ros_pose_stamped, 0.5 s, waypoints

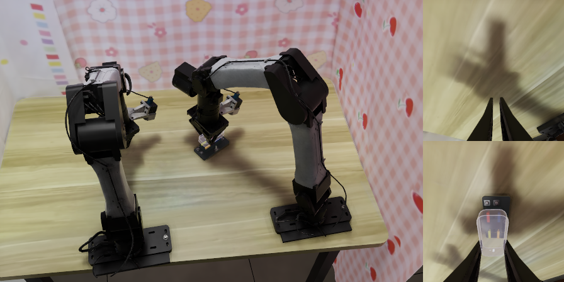R 265 -7 56, 4 3 -100, -86 -50 -5, 37. L 281 222 58, -1 0 -100, -87 -50 1, 13. Camera -480 116 980, 61 -11 -78, -18 -98 0
right_pose: {position: {x: 0.2649, y: -0.0072, z: 0.0556}, orientation: {x: -0.866, y: 0.499, z: -0.008, w: 0.025}}
right_gripper: {position: 0.0365}
left_pose: {position: {x: 0.2810, y: 0.2220, z: 0.0581}, orientation: {x: 0.866, y: -0.501, z: -0.003, w: 0.002}}
left_gripper: {position: 0.0126}

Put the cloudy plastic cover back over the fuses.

right_pose: {position: {x: 0.2646, y: -0.0042, z: 0.0427}, orientation: {x: -0.869, y: 0.495, z: -0.001, w: 0.010}}
right_gripper: {position: 0.0313}
left_pose: {position: {x: 0.2808, y: 0.2220, z: 0.0581}, orientation: {x: 0.866, y: -0.500, z: -0.002, w: 0.002}}
left_gripper: {position: 0.0122}
